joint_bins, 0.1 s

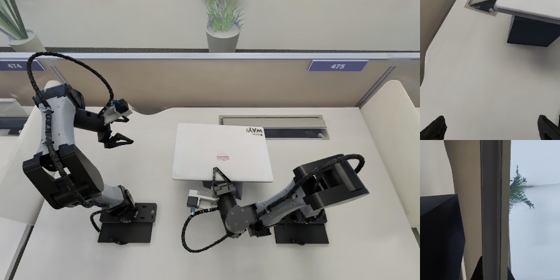R joints 106 94 27 68 89 -87, 89 -9 187, 96 29 0, 2 -7 100, 14. L joints 25 79 72 -88 41 97, 231 296 214, 22 -63 -75, -94 -34 1, 93. Camera -179 8 831, 52 0 -86, 0 -100 0

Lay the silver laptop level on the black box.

128 127 128 128 128 128 0 128 128 128 128 128 128 255
